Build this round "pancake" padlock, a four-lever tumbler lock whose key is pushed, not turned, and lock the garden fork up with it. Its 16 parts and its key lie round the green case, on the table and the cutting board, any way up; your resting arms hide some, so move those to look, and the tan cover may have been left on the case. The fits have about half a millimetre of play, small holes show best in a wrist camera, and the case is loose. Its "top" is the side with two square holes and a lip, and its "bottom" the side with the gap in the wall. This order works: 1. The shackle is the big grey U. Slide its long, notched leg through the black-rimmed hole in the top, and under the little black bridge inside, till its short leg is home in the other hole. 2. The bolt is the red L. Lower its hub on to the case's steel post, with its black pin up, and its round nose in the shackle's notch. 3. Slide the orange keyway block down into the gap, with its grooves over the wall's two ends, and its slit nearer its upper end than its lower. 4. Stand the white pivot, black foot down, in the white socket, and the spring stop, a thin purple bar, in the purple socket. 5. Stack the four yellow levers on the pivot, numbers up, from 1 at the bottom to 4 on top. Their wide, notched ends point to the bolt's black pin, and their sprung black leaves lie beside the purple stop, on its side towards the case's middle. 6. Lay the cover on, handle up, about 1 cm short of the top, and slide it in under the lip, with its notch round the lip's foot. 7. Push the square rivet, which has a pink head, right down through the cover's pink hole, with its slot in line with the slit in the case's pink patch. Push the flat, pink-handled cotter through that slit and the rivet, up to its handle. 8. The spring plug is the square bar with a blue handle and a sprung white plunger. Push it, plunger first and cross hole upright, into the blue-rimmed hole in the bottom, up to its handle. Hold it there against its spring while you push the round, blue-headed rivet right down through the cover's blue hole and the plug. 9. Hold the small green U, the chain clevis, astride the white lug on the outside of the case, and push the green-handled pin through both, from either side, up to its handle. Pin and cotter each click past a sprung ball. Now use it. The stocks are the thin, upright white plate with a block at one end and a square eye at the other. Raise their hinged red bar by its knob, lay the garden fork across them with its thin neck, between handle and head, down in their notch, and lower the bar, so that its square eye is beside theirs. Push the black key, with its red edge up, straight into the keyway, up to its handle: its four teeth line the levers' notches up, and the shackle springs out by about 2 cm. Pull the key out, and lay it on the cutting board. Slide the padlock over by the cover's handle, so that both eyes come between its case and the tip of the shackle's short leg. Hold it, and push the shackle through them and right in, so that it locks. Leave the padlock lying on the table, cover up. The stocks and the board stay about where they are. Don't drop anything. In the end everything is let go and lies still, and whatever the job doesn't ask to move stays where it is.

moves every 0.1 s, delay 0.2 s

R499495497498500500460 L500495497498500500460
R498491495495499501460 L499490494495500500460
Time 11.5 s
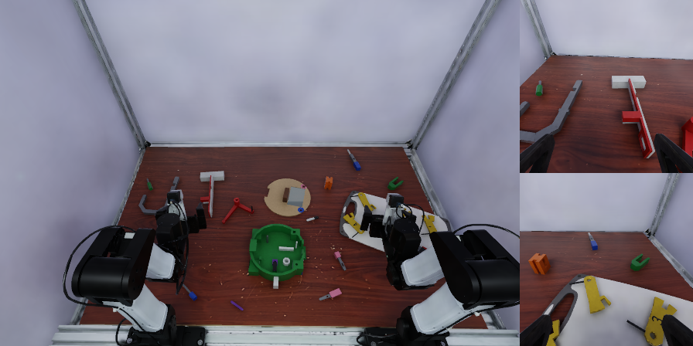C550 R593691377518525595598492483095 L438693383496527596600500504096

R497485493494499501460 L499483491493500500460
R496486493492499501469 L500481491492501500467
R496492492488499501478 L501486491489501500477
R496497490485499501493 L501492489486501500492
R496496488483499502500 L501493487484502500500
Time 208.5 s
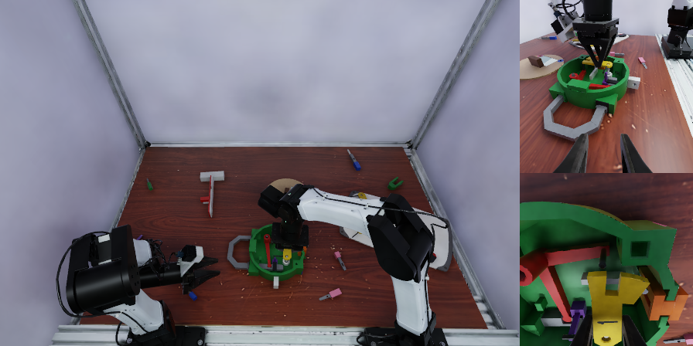C550 R517706349502600498600498491023 L467698330594524523524501403032

hold
R500504500
R500507500500499499490
R500509500
R499510499
R499509499
R499508499
R499507500
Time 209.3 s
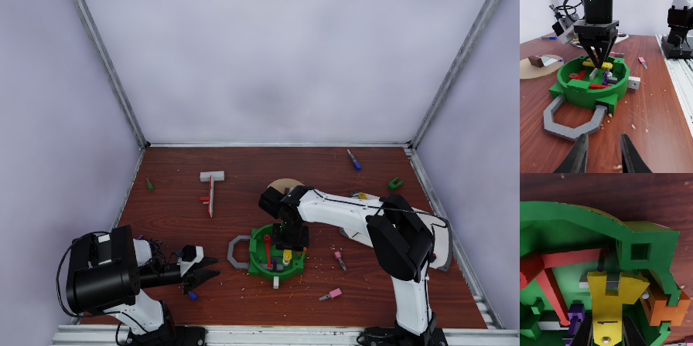C550 R517707349502600499600498492023 L467698330594524523524501403032

R500506499
R500506499
R500506499
R500506499
R500505499
R500503499
hold
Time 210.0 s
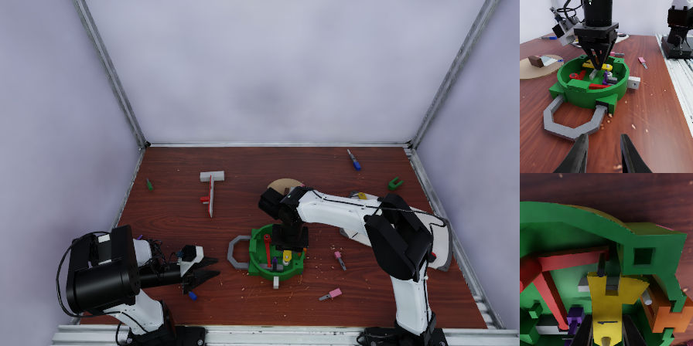C550 R517708349502600499600498492023 L467698330594524523524501403032

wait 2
R500503500
R500506500
R500506500
R500507500
R500508500
R500506500
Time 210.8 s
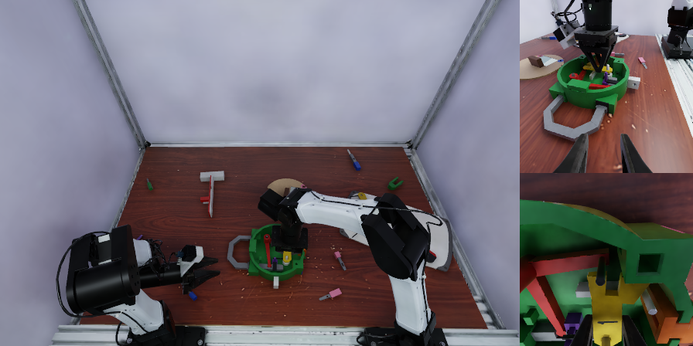C550 R517710349502600498600497492023 L467698330594524523524501403032

R500504500
hold
hold
hold
R501501500500500500514
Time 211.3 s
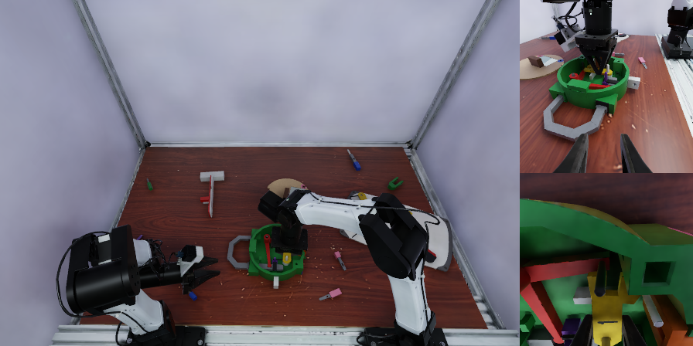C550 R517712349502600498600497492023 L467698330594524523524501403032

R501501500500500500514
R501501500500500500512
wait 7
R499492499
R499485498
R500472498
R499460500
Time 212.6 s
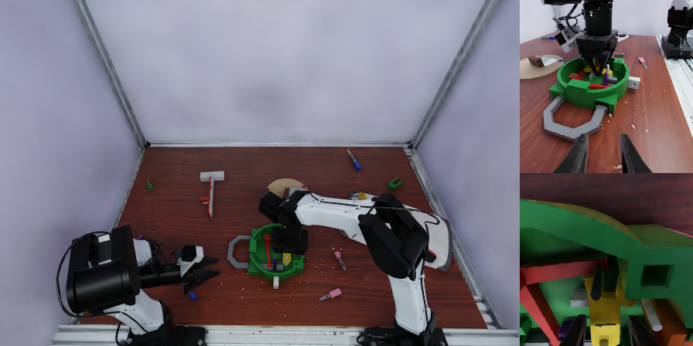C550 R518712348504600498600496492035 L467698330594524523524501403032

R505453513501507503500
R513452524501513505500
R522460532500519505500
R527468535499522505500
R521477525498518504500
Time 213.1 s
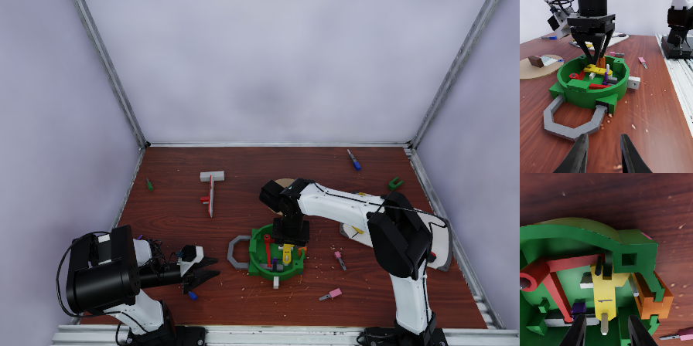C550 R520702355502600498599498484035 L467698330594524523524501403032

R519481523498518504500
R520484524497519504500
R517487521497517504500
R522492524497518504500
R525496524495519503500
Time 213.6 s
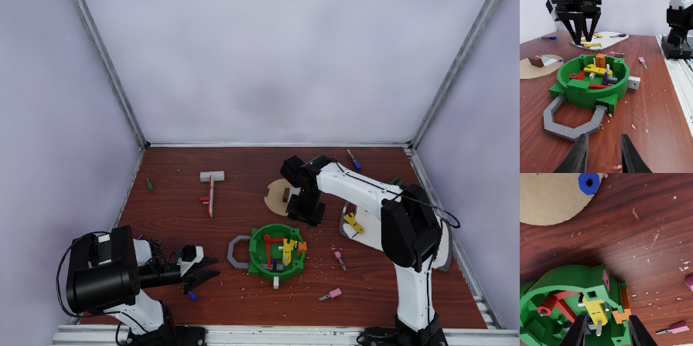C550 R530695367497600497592502462035 L467698330594524523524501403032

R521497520496517503500
R524496523496518503500
R526496522496519504500
R522495520496517504500
R527497521496519503500
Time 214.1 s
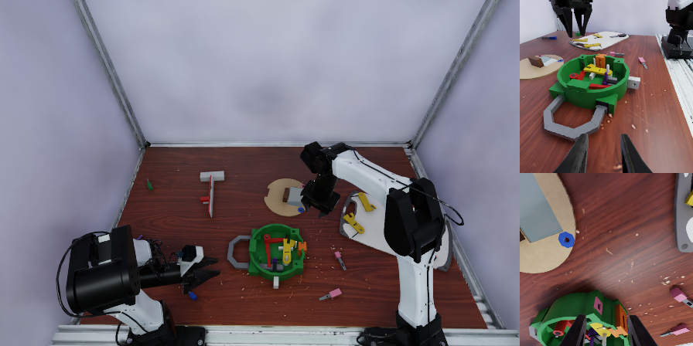C550 R541695376493600495582503443035 L467698330594524523524501403032

R528498520496519503500
R525499517496517503500
R529500517496518504500
R531500517495519504500
R528500516496518504500
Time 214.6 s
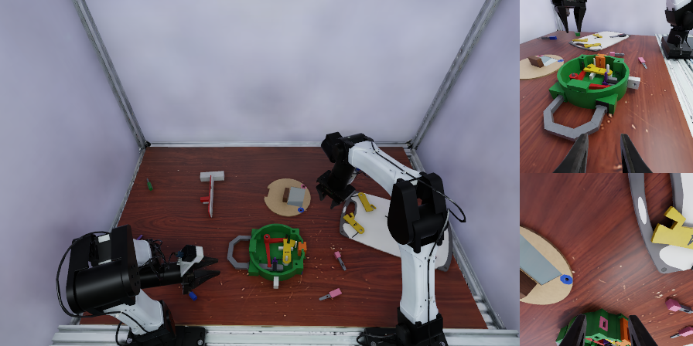C550 R554696384489599494567503426035 L467698330594524523524501403032

R530501516496518504500
R532503514495519504500
R529502512495517504500
R532504512495518504500
R534505511495519505500
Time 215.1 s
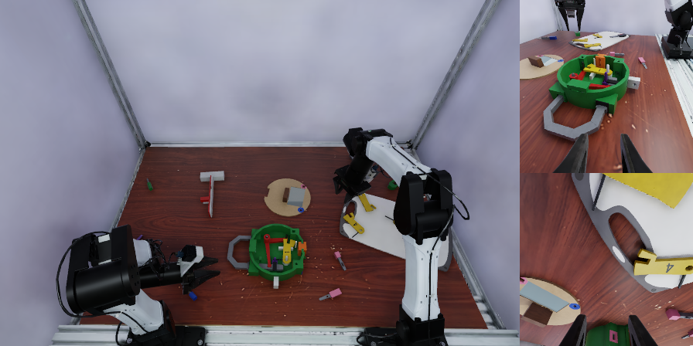C550 R568698391484598493549502413035 L467698330594524523524501403032

R531504509496518505500
R530505508496517504500
R525505506496514504500
R520504506497512504500
R517503504497511504500
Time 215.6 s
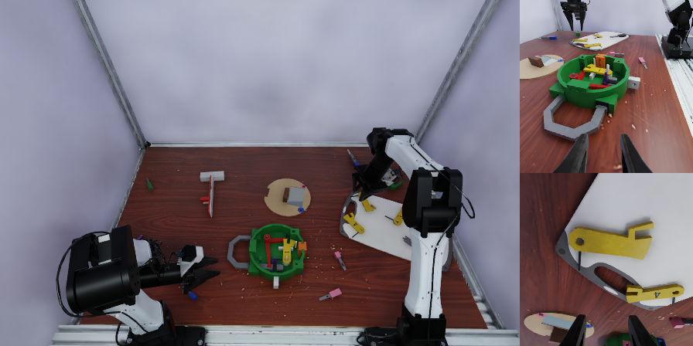C550 R582701395479598493531500405035 L467698330594524523524501403032

R513502503497509503500
R509501503497508503500
R507501502497507502500
R506502500497506502500
R507502500497506502500
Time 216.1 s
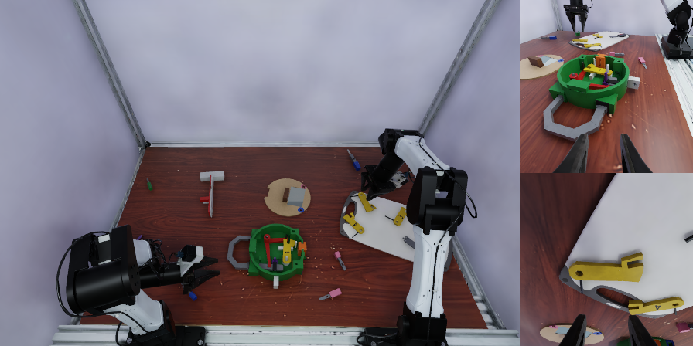C550 R588703396477597493522498402035 L467698330594524523524501403032

R507502500498507503500
R508503500498507503500
R505502500498506502500
R502502500498504502500
R500502500498503502500
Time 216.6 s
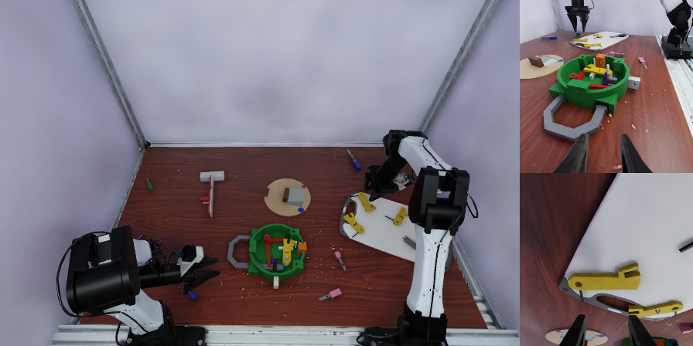C550 R591704396475597493517497402035 L467698330594524523524501403032

R499501501498503502500
R499499501499503502500
R499498501499503501500
R500498500
hold
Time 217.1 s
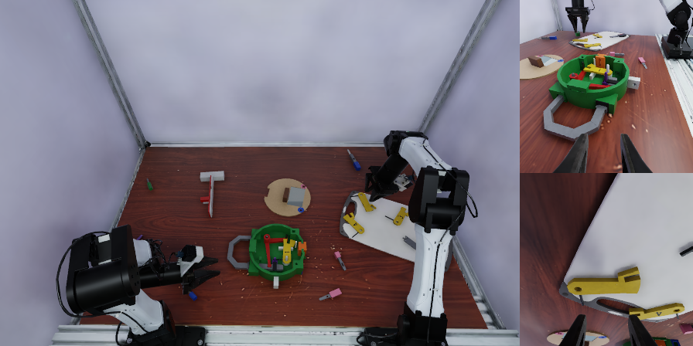C550 R591705396474596492516496401035 L467698330594524523524501403032

hold
hold
hold
hold
hold
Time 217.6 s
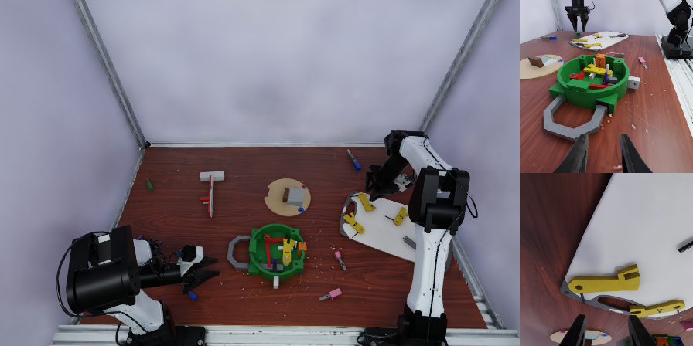C550 R591705396474596492514496401035 L467698330594524523524501403032

hold
R498507501500499500540
R496513502501499500540
R496514502501499500539
R495517502501499500519
R494517502500499500510
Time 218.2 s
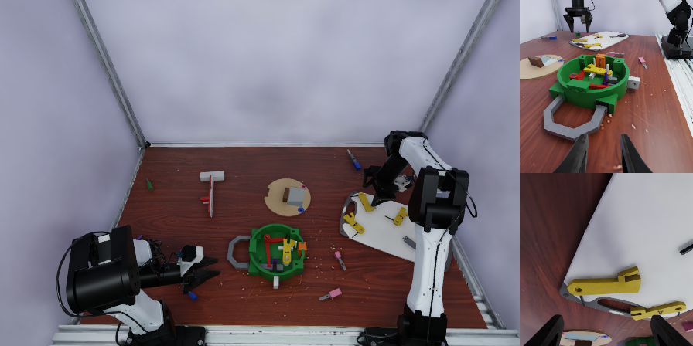C550 R591706397474596492514496401084 L467698330594524523524501403032

R494517501
R495515500
R494514499
R493513500
R492514500
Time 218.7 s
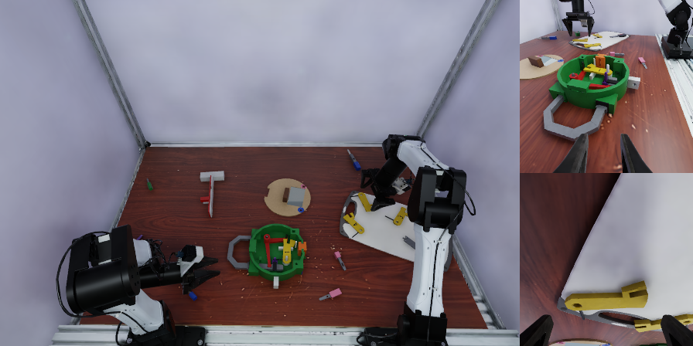C550 R591710397474596492514496401093 L467698330594524523524501403032

R492515499
R492512499
R492509499
R493507499
R493506499
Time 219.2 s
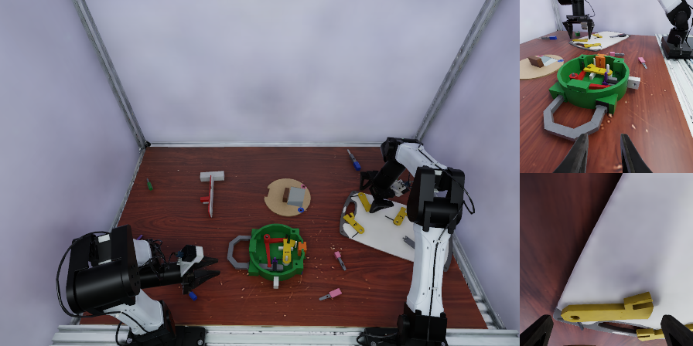C550 R590713397474596492514496401093 L467698330594524523524501403032

R493506498
R493506498
R494505498
R497502500
hold
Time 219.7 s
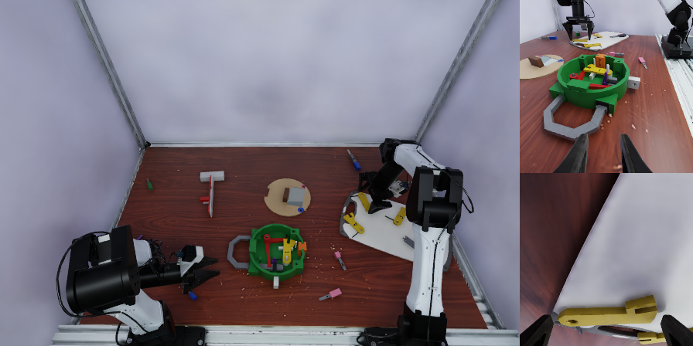C550 R589714397474596492515495401093 L467698330594524523524501403032

hold
hold
hold
R501500500500500499460
R501500500500500499460
R501500499500500500460
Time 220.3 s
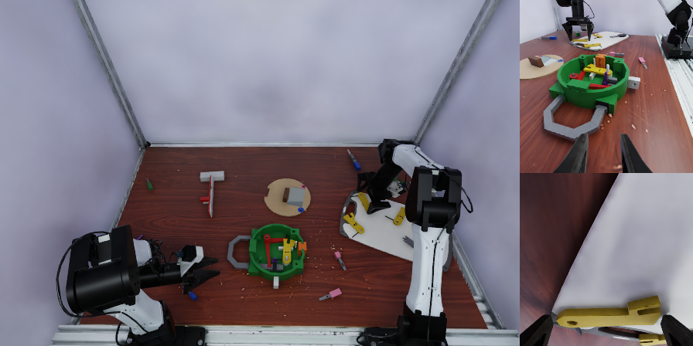C550 R589714397474596492515496401080 L467698330594524523524501403032

R501500499500500500460
R501500499500500500460
hold
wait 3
R500488500 L500500500500500500528
R499476500501499500490 L500500500500500500528
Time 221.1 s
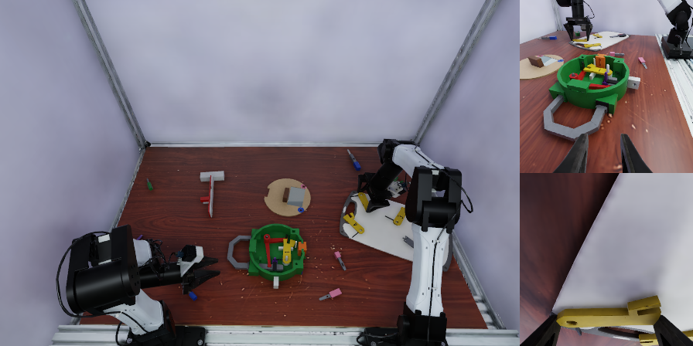C550 R589714397474596492515496401080 L467698330594524523524501403032

R494465506508496502490 L500500500500499500515
R488454514515494503490
R482450522523490505490
R477450526528488506490
R473456528529486506490
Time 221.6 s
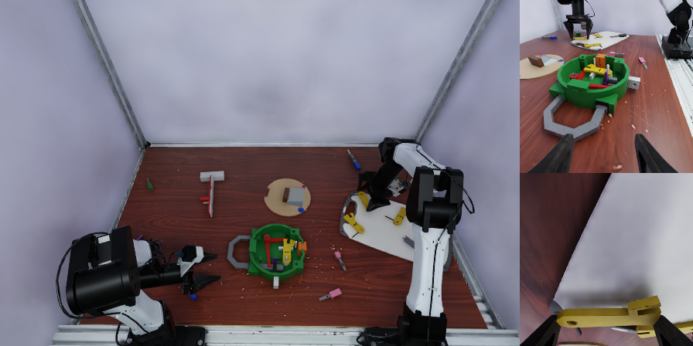C550 R587709398472596497517501402080 L467698330594524524524501403059

R473462529530485506490
R473463530531484506490
R473460529532484506490
R473455529533484505490
R472452529535483505490
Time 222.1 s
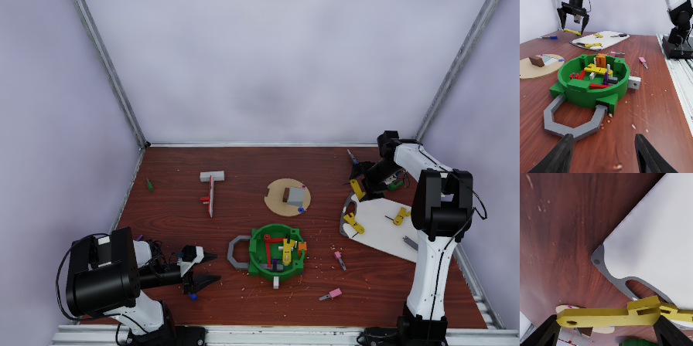C550 R579702402465592516530528409080 L467698330594524524524501403059

R471450526535483505490 L501498503498501500500
R472449524535483505490 L502497506495502499500
R472448522535483504490 L503493514489502499500
R472447520536482504490 L504490521484503498500
R471445517536482503490 L506488525478502498500
